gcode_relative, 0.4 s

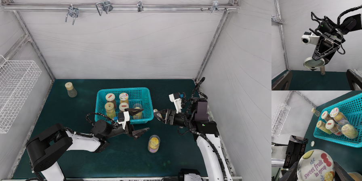R 250 -169 280, 44 83 -35, 38 -53 -76, 58. L 223 -97 287, 18 -93 33, -97 -22 -9, 92. Camera -127 -50 895, 65 -2 -76, -1 -100 1

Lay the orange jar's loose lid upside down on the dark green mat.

T1 G91 G1 X-2.3 Y3.1 Z19.4 A6.7 B4.8 C-2.8 S37.7
T2 G91 G1 X9.0 Y-28.1 Z10.4 A0.0 B-0.3 C0.8 S91.8
